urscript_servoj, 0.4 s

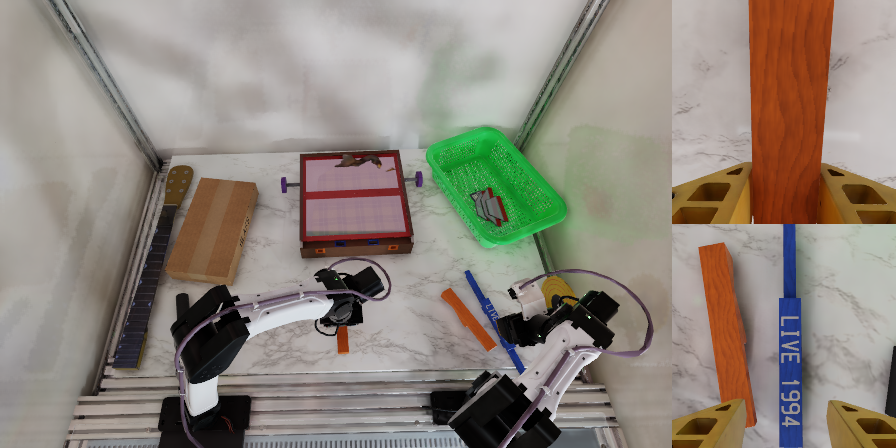R joints -51 58 41 -62 -28 -68, 167 -393 114, 47 16 -87, 31 -95 0, 41. L joints -58 108 74 -48 -8 -61, 207 -5 48, 18 -5 -98, 4 -100 5, 26. Camera -104 1 986, 52 0 -85, -2 -100 -1
servoj([-0.8956, 1.0039, 0.7076, -1.0883, -0.4927, -1.1828]) # right
rq_move(143) # right
servoj([-1.0192, 1.8891, 1.2938, -0.8387, -0.1404, -1.0688]) # left
rq_move(184) # left

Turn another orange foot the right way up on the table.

rq_move(146) # right
servoj([-1.0234, 1.9228, 1.2784, -0.8475, -0.1852, -1.0861]) # left
rq_move(215) # left
